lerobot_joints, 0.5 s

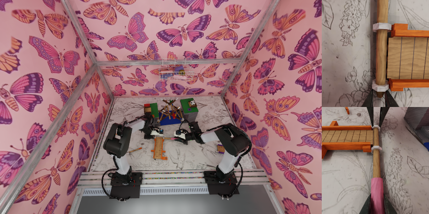R joints 27 103 34 21 -44 -43, 264 -39 20, 11 84 -54, 99 -9 6, 17. L joints -21 104 60 -41 19 74, 283 138 19, -4 -34 -94, -100 10 0, 15. Camera -121 73 886, 64 0 -77, -2 -100 -1
{"right_j1.pos": 26.9, "right_j2.pos": 103.4, "right_j3.pos": 34.3, "right_j4.pos": 21.1, "right_j5.pos": -43.9, "right_j6.pos": -42.5, "right_grip.pos": 18, "left_j1.pos": -21.0, "left_j2.pos": 103.6, "left_j3.pos": 60.0, "left_j4.pos": -41.0, "left_j5.pos": 18.8, "left_j6.pos": 73.9, "left_grip.pos": 16}

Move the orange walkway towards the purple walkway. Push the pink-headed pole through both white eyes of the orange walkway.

{"right_j1.pos": 29.6, "right_j2.pos": 105.0, "right_j3.pos": 35.8, "right_j4.pos": 24.4, "right_j5.pos": -42.1, "right_j6.pos": -39.3, "right_grip.pos": 0, "left_j1.pos": -20.8, "left_j2.pos": 103.6, "left_j3.pos": 59.9, "left_j4.pos": -40.5, "left_j5.pos": 19.4, "left_j6.pos": 74.2, "left_grip.pos": 16}
